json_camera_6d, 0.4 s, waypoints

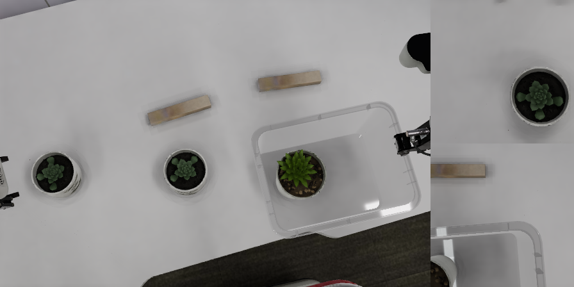R 305 6 820, 0 23 97, 99 -17 4, 21. L -351 58 883, 14 -3 99, 29 96 -1, 57. Camera 986, 0 -24 -97
{"right": {"position": [0.305, 0.006, 0.820], "rotation": [-0.170, -0.959, 0.225, 0.985, -0.166, 0.038], "gripper": 0.021}, "left": {"position": [-0.351, 0.058, 0.883], "rotation": [0.946, -0.292, -0.144, 0.293, 0.956, -0.009], "gripper": 0.057}}

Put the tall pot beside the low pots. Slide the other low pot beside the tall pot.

{"right": {"position": [0.233, 0.049, 0.838], "rotation": [0.278, -0.946, 0.168, 0.959, 0.284, 0.008], "gripper": 0.022}, "left": {"position": [-0.351, 0.058, 0.883], "rotation": [0.946, -0.291, -0.144, 0.293, 0.956, -0.009], "gripper": 0.056}}
